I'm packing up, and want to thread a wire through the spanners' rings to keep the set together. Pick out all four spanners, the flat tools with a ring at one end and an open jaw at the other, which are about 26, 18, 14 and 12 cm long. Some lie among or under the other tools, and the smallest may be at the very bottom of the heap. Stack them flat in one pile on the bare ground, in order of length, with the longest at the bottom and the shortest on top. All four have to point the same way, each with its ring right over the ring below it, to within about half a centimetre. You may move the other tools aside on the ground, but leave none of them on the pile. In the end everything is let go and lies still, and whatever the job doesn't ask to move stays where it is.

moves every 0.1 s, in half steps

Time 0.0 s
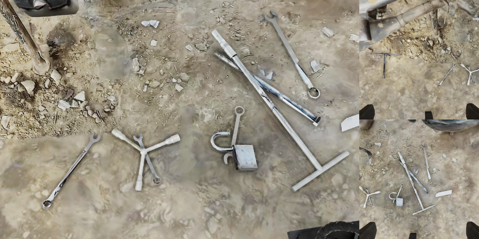C565 R569549333492587548599500516094 L409551307493588547599501513094

R498514487
R492528475501498498500
R489562470497496497500
R488576471495496496500
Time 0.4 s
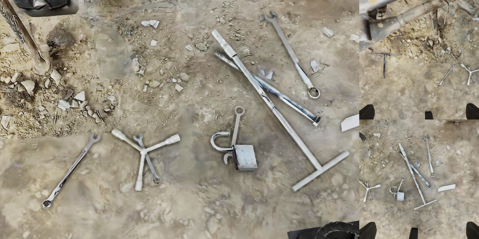C565 R568559328491590542598502518094 L409551307493588547599501513094

R484604476493494496493
R483626480490494494493
R480642480488494493492
R480644483489496491500
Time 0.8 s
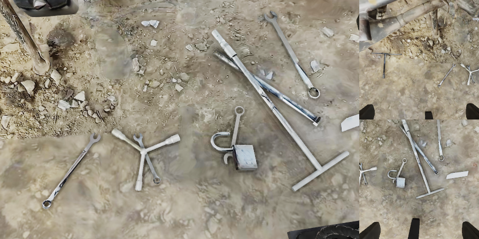C565 R564583321491596528597503523085 L409551307493588547599501513094

R479652488486490491494
R479660488484486491500
R474660491488468490495
R467660493491450489500
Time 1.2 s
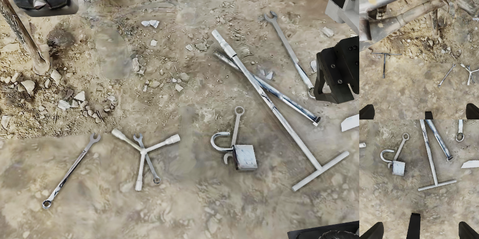C565 R560612314493599511594503533078 L409551307493588547599501513094

R459650496499422489495
R452642504503402490500
R448634509509386489495
R447628513512376492500
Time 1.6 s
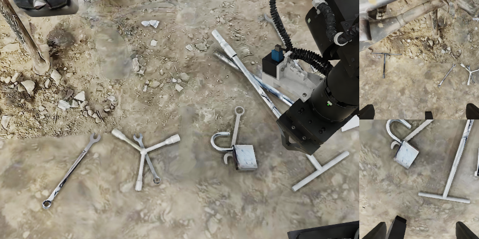C565 R553637308495600501569503572072 L409551307493588547599501513094

R447620516516376493495
R447614516518378494500
R449600523519392496500
R450586531520404498500
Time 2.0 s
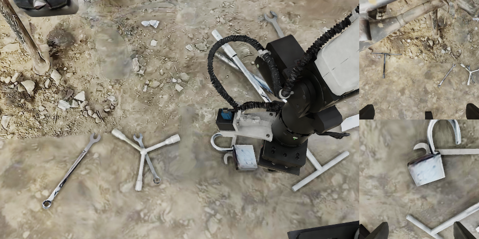C565 R545656306497600500518501598068 L409551307493588547599501513094

R460562535518432500500
R466542537514454502500
R472522536513472503500
R480514527509482502500
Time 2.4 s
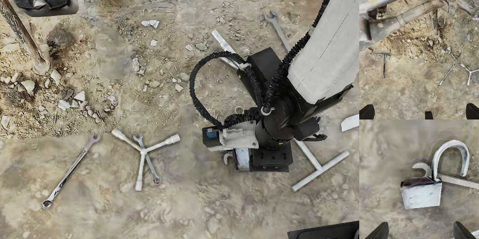C565 R541663311496600506496494600068 L409551307493588547599501513094

R490510512504488498500
R497508503500492497500
R500506500498494496500
R501504498498494496500
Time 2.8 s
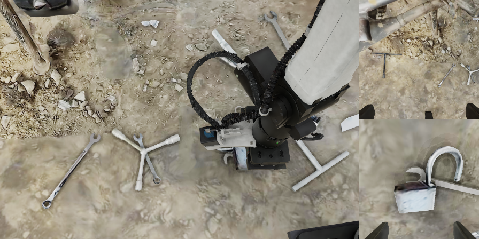C565 R540663312495600508494492599068 L409551307493588547599501513094

R501504498497494497500
R501504496497496497500
R501504496497496497500
R501504496
R501504496497496497500
R501504496497496497500
R501504496495496496500
R502504494495496496500
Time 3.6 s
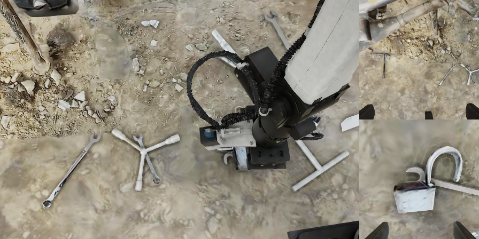C565 R540663312495600508493492599068 L409551307493588547599501513094

R501504496497496497500
R502504494497496497500
R502506494495496496500
R495520493494492495500
R488536495491490495500
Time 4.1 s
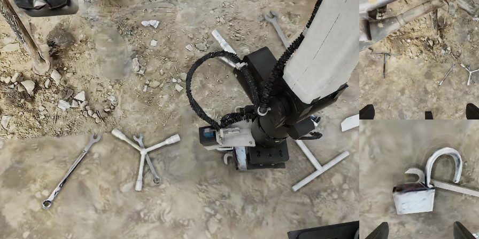C565 R540665312495600507493493599068 L409551307493588547599501513094

R485546493490488494500
R486546491488486493500
R492538491490490494500
R498536490490492494500
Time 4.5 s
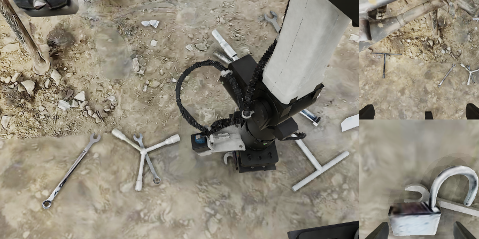C565 R537671312497600503488497599068 L409551307493588547599501513094

R505530488490494494500
R505526488490494494500
R505514488493498496500
R506504490495500496500
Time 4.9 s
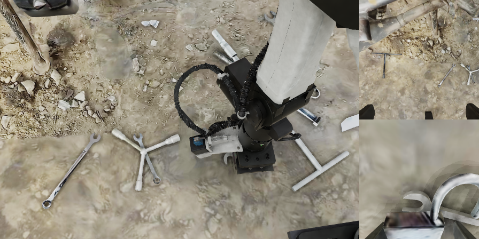C565 R537674312499600501488499599068 L409551307493588547599501513094

R507502488495500496500
R509502486495500496500
R509502486495500496500
R509502486495500496500
R509502486494500495500
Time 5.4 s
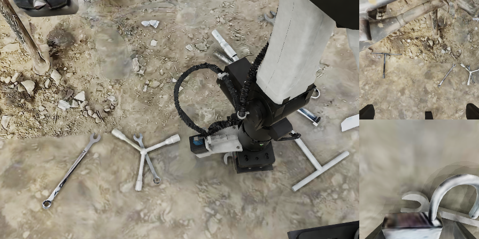C565 R537674313498600502488498599068 L409551307493588547599501513094

R510502485493500496500
R510502485493500496500
R509502484493500496500
R509502484493498496500
R509502484493498496500
R509502484494500495500
R509502484493498496500
R509502484493500496500
R510502485493500496460
R509502484493500496460
R507502485495500496460
